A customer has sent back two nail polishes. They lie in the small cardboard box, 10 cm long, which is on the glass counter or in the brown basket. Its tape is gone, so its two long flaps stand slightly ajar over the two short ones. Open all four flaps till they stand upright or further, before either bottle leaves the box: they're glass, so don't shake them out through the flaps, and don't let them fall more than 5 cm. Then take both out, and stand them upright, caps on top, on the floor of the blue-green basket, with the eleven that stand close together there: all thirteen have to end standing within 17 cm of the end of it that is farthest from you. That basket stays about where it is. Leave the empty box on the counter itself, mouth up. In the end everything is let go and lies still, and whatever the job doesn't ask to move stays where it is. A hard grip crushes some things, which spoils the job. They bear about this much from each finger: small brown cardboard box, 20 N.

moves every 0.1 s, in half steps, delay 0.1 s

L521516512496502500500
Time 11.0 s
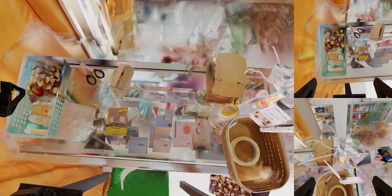C574 R593608268511553584599498488095 L418610287507589545599498487095

L545532526492506503500
L562548536490506503500
L541538530492500503500
L535536533494496503495
L540532536494498503495
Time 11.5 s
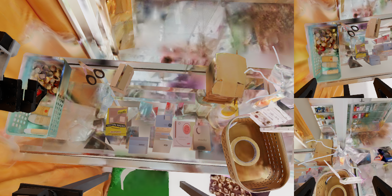C574 R593608268511553584599498488095 L427616291509592539598499480095

L552544541492500505500
L541536530492500503500
L539536530492498503500
L543536532494498503500
L556544539492500505500
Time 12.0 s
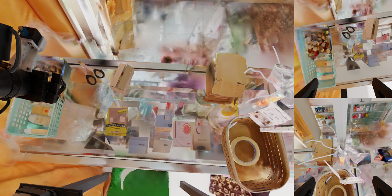C574 R593608268511553584599498488095 L437624297508594534597499478090

L543532532494500503500
L541530534494500503494
L544524536496500502494
L557530545496502504500
L545522532
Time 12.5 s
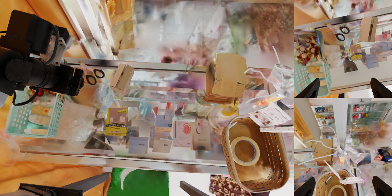C574 R593608268511553584599498488095 L445632302507596527597500475084

L545524532496500502500
L545524534496500502500
L558532543494502503500
L545528530494502503500
L545530528492502505494
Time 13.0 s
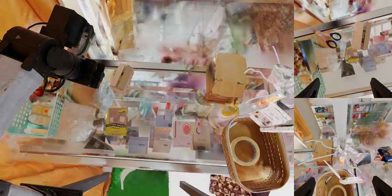C574 R593608268511553584599498488095 L457639309507597523596500471084

L547528530492502505494
L558534539492504505500
L542532520490502505500
L536540515488502505500
L536542515486502505500
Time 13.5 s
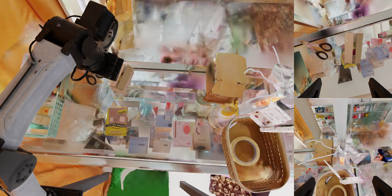C574 R593608268511553584599498488095 L468647317506598519594500466079

L544546522486504505500
L537542513486504505500
L524544498488502505500
L509538493492498503500
L505538493494498503500
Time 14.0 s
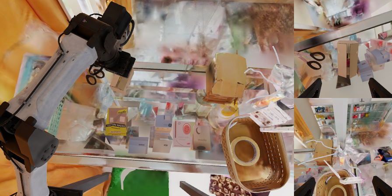C574 R593608268511553584599498488095 L475656322505599514593501463079

L505544493494498503500
L508538495
L508534497
L508534497
L506536497494498503500
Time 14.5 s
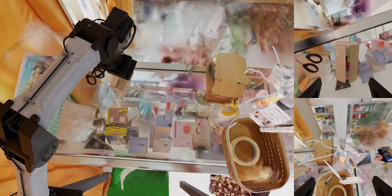C574 R593608268511553584599498488095 L476660321504599514593501463079

L506538495492498503500
L505538493492498503500
L503530492492498503500
L501524490494498503500
L501520490494500503500
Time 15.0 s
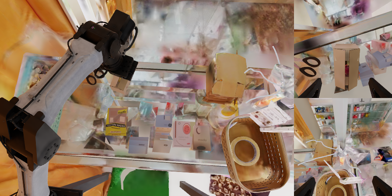C574 R593608268511553584599498488095 L477663322504599514593501464079

L501518490494500503500
L501514490494500503500
L501514490494500503500
L501514490494500503500
L499512490494498503500
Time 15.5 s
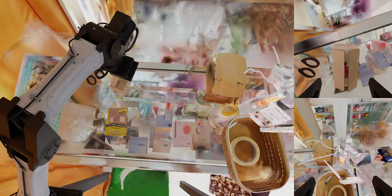C574 R593608268511553584599498488095 L477664322504599513593501463079

L497508492
L497504494
L498502496
hold
hold
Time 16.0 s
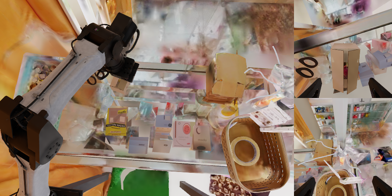C574 R593608268511553584599498488095 L477666321504599512593501464079

hold
L500522502
L502544504
L502556504
L507554511
L509546515506502495500
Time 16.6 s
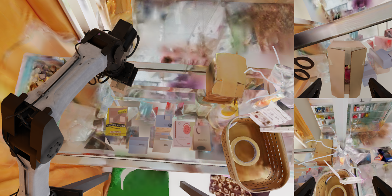C574 R593608268511553584599498488095 L476673319501600508593502464079

L510540517508502495500
L510526517508502495500
L507512515508502497495
L507502515508502497495
L505498512506502497495
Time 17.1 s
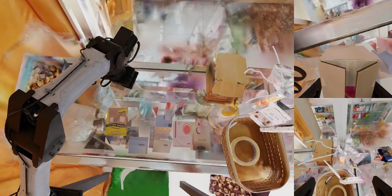C574 R593608268511553584599498488095 L476679320502600509593501464075

L505498510504502498495
L505496508504502498495
L505498508504500498495
L503498506502500498495
L502498502502500500495
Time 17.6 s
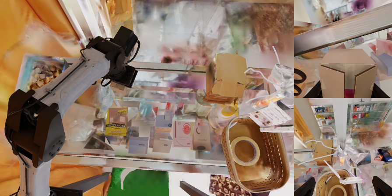C574 R593608268511553584599498488095 L477679321503599511593501464066

L500498500500500500495
L500498500500500500495
L500498500500500500495
hold
hold
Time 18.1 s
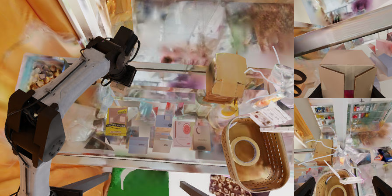C574 R593608268511553584599498488095 L477679321503599511593501464058

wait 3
L500498500500500500495
L500498500500500500495
L500498500500500500495
L500498500500500500495
L500498500500500500495
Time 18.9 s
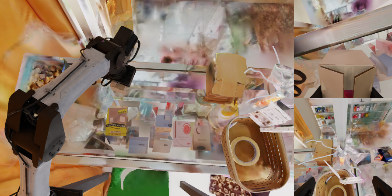C574 R593608268511553584599498488095 L477679321503599511593501464054

L500498500500500500508
L501472490
L502446478
L502448480
L502448482
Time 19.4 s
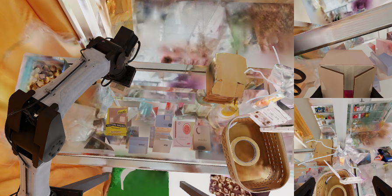C574 R593608268511553584599498488095 L477679320502600509593501464054

L504452496506500495500
L502456504508498495500
L503460506508498495500
L501460506508498495500
L503464506508498495500
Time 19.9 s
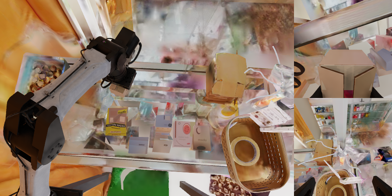C574 R593608268511553584599498488095 L477677318502600508593501463054

L503474506506498495500
L501490506
hold
L500506502
L502506502
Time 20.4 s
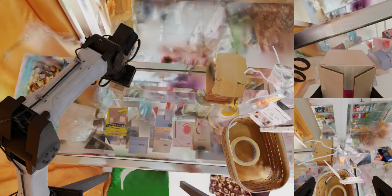C574 R593608268511553584599498488095 L478672318504599512593501464054

L500506500
L500506500
L500506500
L500506498
L500506498
L500506500
L500506500
L501506470500488502500
L504506439500476502500
L503506429498472502500
L509488427504468500500
L510480433510462497500
L501482444510464499500
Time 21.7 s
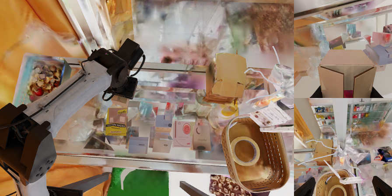C574 R593608268511553584599498488095 L479675306501600508597501475054

L500490438508460499500
L500498436508458501500
L496502442506462501500
L497500446506464501500
L496500456506466501500
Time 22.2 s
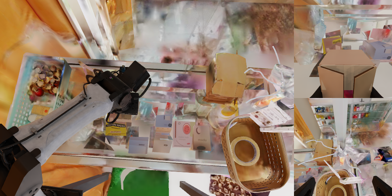C574 R593608268511553584599498488095 L481675292499600509600501496054

L492502459506468501500
L492500463506474501500
L491500473506478501500
L490502483508484503500
L491506489506488503500
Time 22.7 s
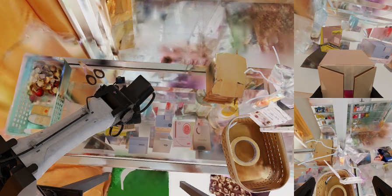C574 R593608268511553584599498488095 L482676284498600509599501511054

L489510489506490503500
L489508491506492503500
L487510493506496503500
L488510497506498503500
L488510499506498503500
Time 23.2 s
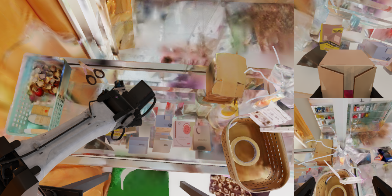C574 R593608268511553584599498488095 L482678283498600510599501516054

L490506499504500504500
L488504499
L488504497
L488504497
L488504497
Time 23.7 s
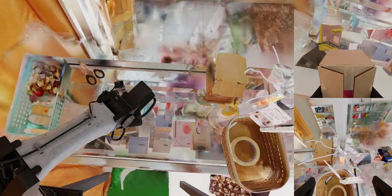C574 R593608268511553584599498488095 L482679283498599511599500517054

L486504497503500506500
L488502497
L492498499
L494498499
L494498499
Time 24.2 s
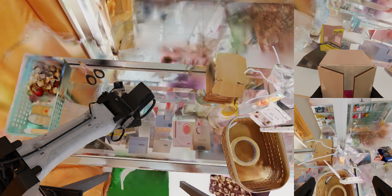C574 R593608268511553584599498488095 L481679283497599511599501517054

L496500498
hold
hold
hold
L500500498500500500526
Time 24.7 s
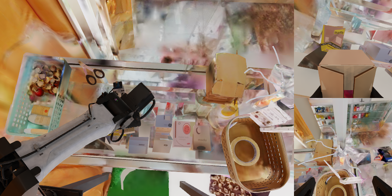C574 R593608268511553584599498488095 L481679283496599512599502517054

L500500498500500500526
L500500498500500498514
hold
hold
L504500502
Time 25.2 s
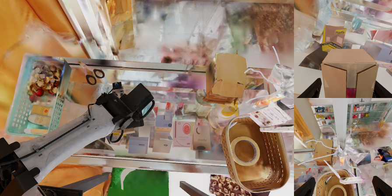C574 R593608268511553584599498488095 L480679282495599512599502517079

L504456502
L504412502
L508388503499500492500
L510384503499500486500
L503426492494504476495
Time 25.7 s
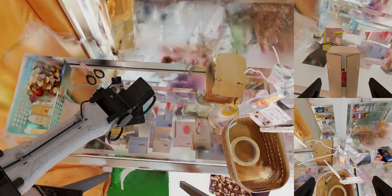C574 R593608268511553584599498488095 L482667284499599515599499517079

L500466484487506469495
L503490486486508459495
L511498491487510453495
L526496498491512447495
L534490503494512442495
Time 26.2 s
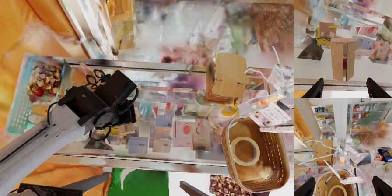C574 R593608268511553584599498488095 L480661281518598509597481518071

L537492505497512446495
L537492505499512448495
L535498507502512462495
L531500509503510472495
L529498509504508482495
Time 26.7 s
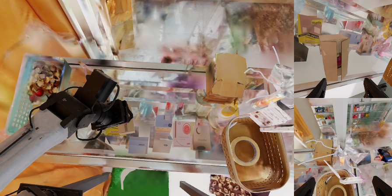C574 R593608268511553584599498488095 L481662280541591505590459517062

L523502510503506486495
L517510508503504490495
L513516505501504492495
L511516505499504492495
L513508507501504492495
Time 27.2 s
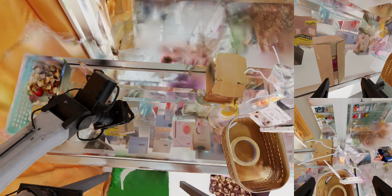C574 R593608268511553584599498488095 L483664281545589506588455515052

L513504507501504494495
L511506507499504494495
L509506505499504494495
L511504505499504494495
L508506503
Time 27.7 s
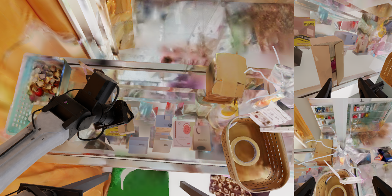C574 R593608268511553584599498488095 L484664281546588507587453514043

L504508502
L502506502
L500504500
hold
hold
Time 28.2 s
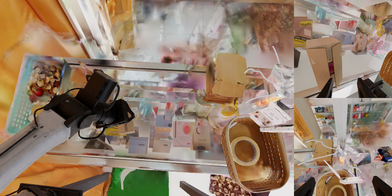C574 R593608268511553584599498488095 L485664282548587506587452513041

hold
L498506502
L498512504
L498516504
L498518502
L500516502
L502516504
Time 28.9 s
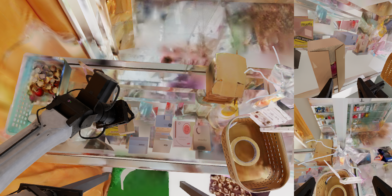C574 R593608268511553584599498488095 L484667282548588505587452514041

L502510504
L502506504
hold
hold
hold
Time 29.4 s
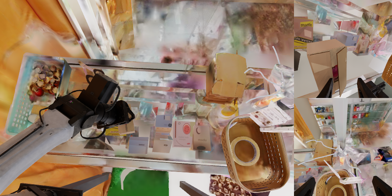C574 R593608268511553584599498488095 L485669282548588506587452513041

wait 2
L514500503
L529498505
L533488507
L533476509
L529472509
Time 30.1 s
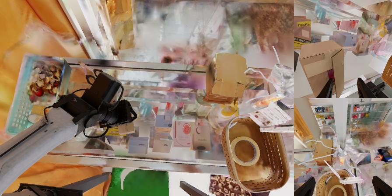C574 R593608268511553584599498488095 L487669282548588505587452513041

L525470510
L529478509
L531486507
L535488509
L537488511
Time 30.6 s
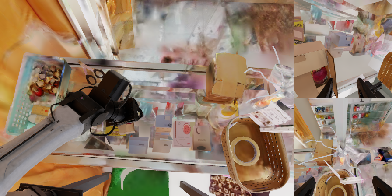C574 R593608268511553584599498488095 L492667283549587505586451512041

L523470510
L507456507502494502500
L490458505504494516500
L480464504505496530500
L474472502508498543500
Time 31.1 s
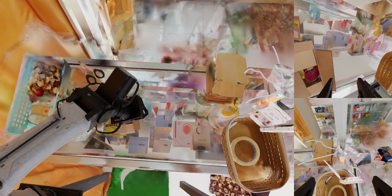C574 R593608268511553584599498488095 L495664284546589505588453513041

L468486499509498551500
L457504496506498560500
L449508495506496562500
L446504499508496562500
L446498499510496561500
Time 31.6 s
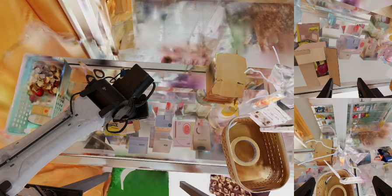C574 R593608268511553584599498488095 L494662285524597508596475511041

L446494499510496561500
L446492501510496563500
L442492500510496563500
L440490500510496565500
L440488498510496565500
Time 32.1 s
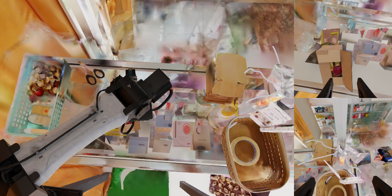C574 R593608268511553584599498488095 L488663286490599513599509509041

L442484498512498565500
L450488499511498555500
L456490498508498545500
L464492501508498537500
L472492503507498533500
